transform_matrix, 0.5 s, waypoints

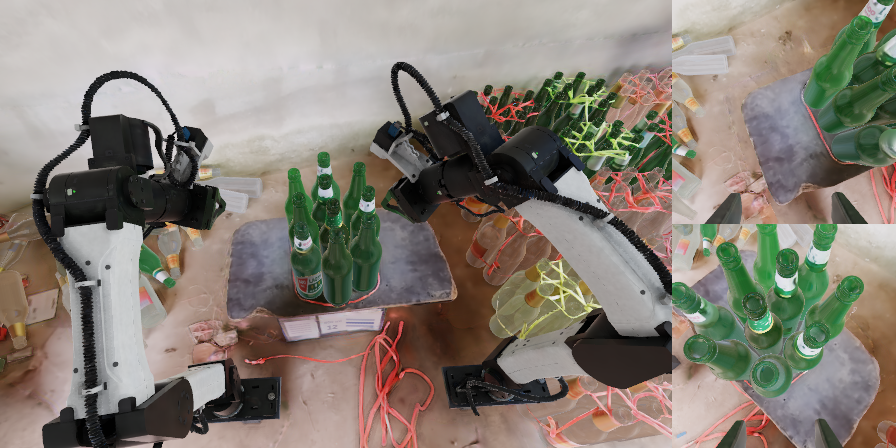R 251 -65 341, 43 47 -77, 74 -68 -1, 39. L 260 259 340, 57 -21 -79, -34 -94 1, 50. Camera -132 43 827, 56 -1 -83, -5 -100 -3
right matrix: 0.526 0.735 0.427 0.251 0.566 -0.678 0.469 -0.065 0.634 -0.005 -0.773 0.341; gripper: 0.039
left matrix: 0.746 -0.338 0.574 0.260 -0.265 -0.941 -0.211 0.259 0.611 0.005 -0.792 0.340; gripper: 0.050

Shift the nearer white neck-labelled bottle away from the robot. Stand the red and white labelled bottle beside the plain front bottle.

right matrix: 0.536 0.728 0.428 0.251 0.565 -0.686 0.458 -0.068 0.627 -0.004 -0.779 0.340; gripper: 0.040
left matrix: 0.746 -0.340 0.572 0.260 -0.266 -0.940 -0.212 0.259 0.610 0.006 -0.792 0.340
